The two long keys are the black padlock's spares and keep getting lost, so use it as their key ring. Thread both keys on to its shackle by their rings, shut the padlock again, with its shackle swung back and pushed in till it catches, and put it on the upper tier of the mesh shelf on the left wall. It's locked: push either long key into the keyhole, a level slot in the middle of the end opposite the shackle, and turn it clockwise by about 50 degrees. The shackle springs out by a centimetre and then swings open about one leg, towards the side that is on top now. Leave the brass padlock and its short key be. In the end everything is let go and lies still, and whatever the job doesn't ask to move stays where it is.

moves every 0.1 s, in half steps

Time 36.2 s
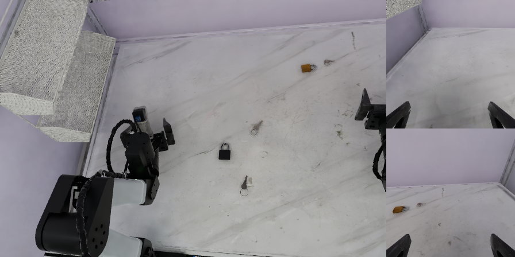C562 R581686352515518597599502484095 L423695351483535592598510515096

R479528492475488479460
R458556485453476455460
R429550480440460434478
R403526483439446424500
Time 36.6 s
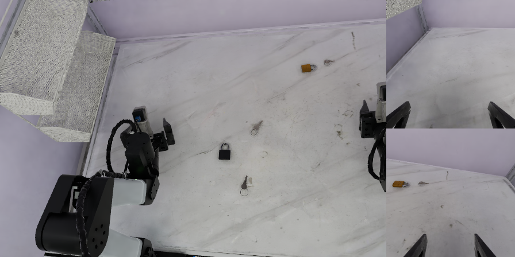C562 R576693349511536593598480497056 L423695351483535592598510515096

R390506488445434422500
R390502486447428420500
R393514480447424420500
R394520474445420420500
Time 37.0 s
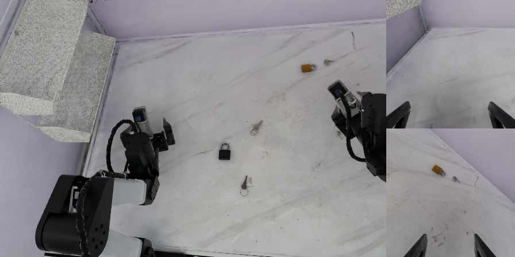C562 R558691349496555584578449537056 L423695351483535592598510515096

R396518470449414423500
R398514469451412425500
R399522465451408427500
R401532461450404429500
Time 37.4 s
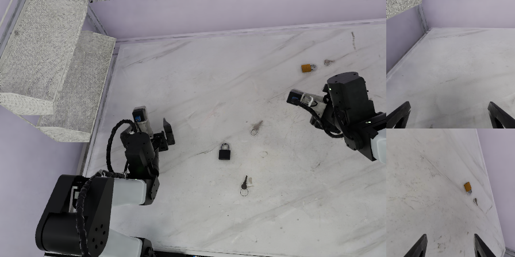C562 R542688349486572568534439571056 L423695351483535592598510515096

R404536455450400433500
R408530452451398437500
R410526450451394441500
R413524445451392443500
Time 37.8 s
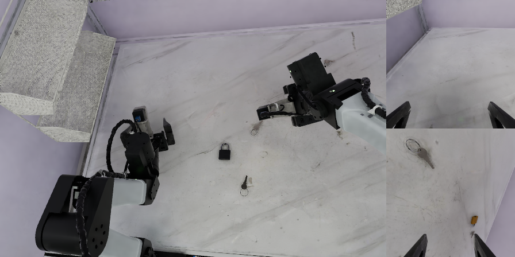C562 R525688350482587546478450584056 L423695351483535592598510515096

R419524439450392447500
R426524434446392450500
R428530452455404459500
R432534468462416466500
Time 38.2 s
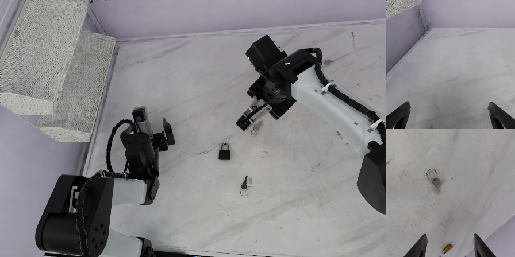C562 R509688352483595526432469566056 L423695351483535592598510515096

R456562469467446476500
R474586469469470479500
R503596453468486482500
R508582461472492485500
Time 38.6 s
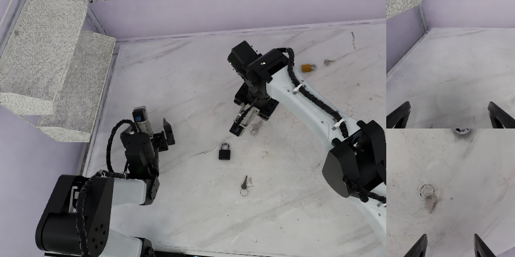C562 R503699353487598516420480557056 L423695351483535592598510515096

R510550463479494488500
R508530467483496492500
R507516469485496494500
R505512471487496495500
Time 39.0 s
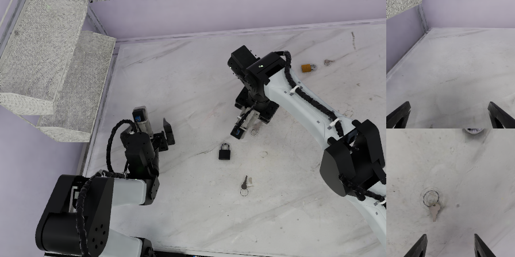C562 R503702352489599513419483557056 L423695351483535592598510515096

R505512471487496495500
R505514471485496496500
R505512471487496495500
R503510477489498495500
R502508486494498497500
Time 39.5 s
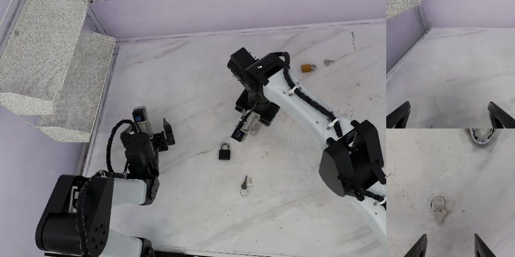C562 R504703350490599508418487556056 L423695351483535592598510515096

R501506494
hold
hold
R500496504
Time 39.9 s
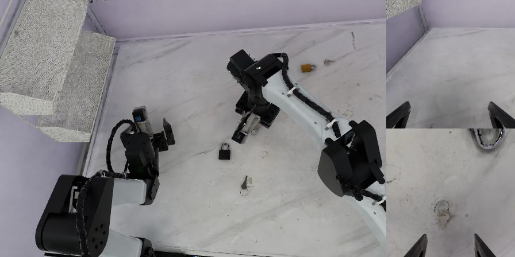C562 R504704349491599507418489556056 L423695351483535592598510515096

R500496504
R500498504
R500498504
R500498504
R500498504
R500498504
hold
R504504498501492494500
R505508491502482486500
R501516492502480486477
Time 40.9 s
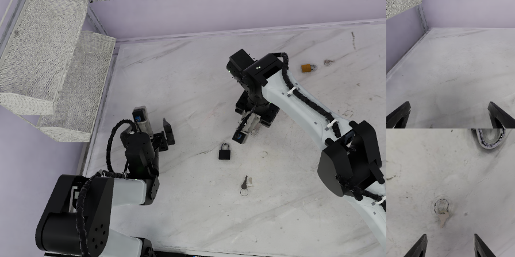C562 R504703349492599508416489553050 L423695351483535592598510515096

R497524490502482486477
R499524490501488488489
R501524492501492490500
R506526495499496492500
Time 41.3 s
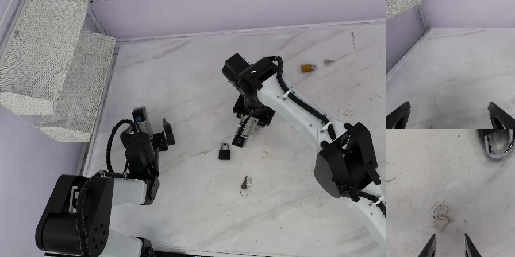C562 R502705348494599508412491547033 L423695351483535592598510515096

R507532495499498494500
R507526493499500494500
R509524491497500494500
R507508495500500496500
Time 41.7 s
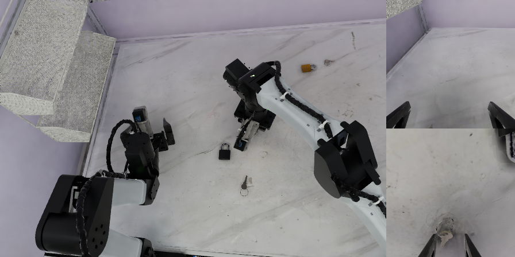C562 R503710347495600506412493547033 L423695351483535592598510515096

R506502495
R507502493
R507500493
R507498493
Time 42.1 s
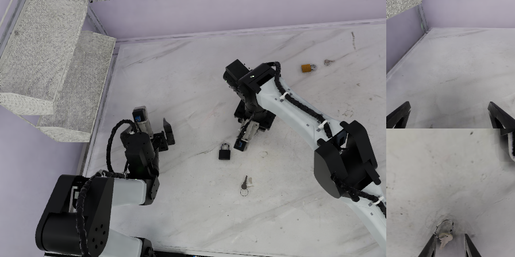C562 R503711347495600506412493547033 L423695351483535592598510515096

R507496493
R507494495
R506496495
R506496495
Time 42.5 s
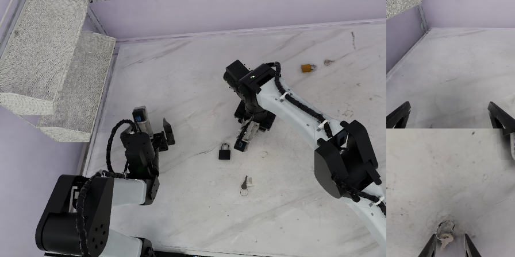C562 R503711347496600506412493547033 L423695351483535592598510515096

R506496495
R506496495
R504496498
R500496498
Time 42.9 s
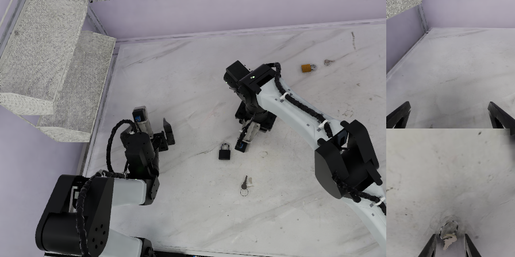C562 R504711347497600506412495547033 L423695351483535592598510515096

R500494500
R498496500
R496494500
R496496502
R496496502
R496496502
R496494502502500500492
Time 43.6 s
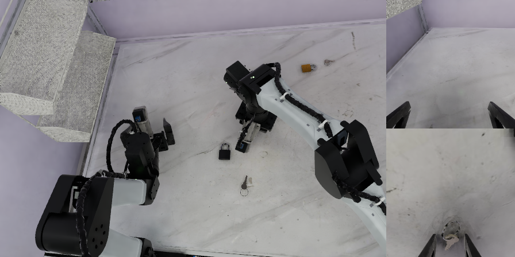C562 R504711346498600505412496547032 L423695351483535592598510515096

R494494501502500500492
R494494501502500500491
R496496502502500500495
R500498502500500500476
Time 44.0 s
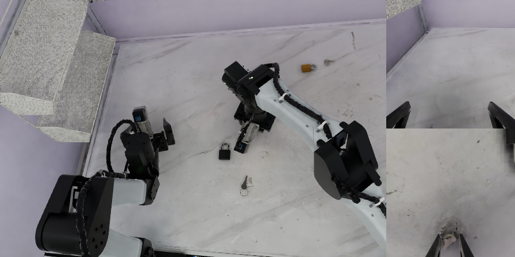C562 R503710346498600506412495547018 L423695351483535592598510515096

R500498504500502500478
R501500506500502500486
R502504504500502500486
R504512500498502498486
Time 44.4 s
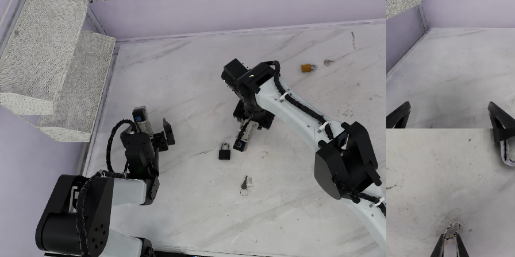C562 R503708347497600507412494546014 L423695351483535592598510515096

R506516497
R506516497
R506516497
R506514497
R504514498
R504514498
R504512498
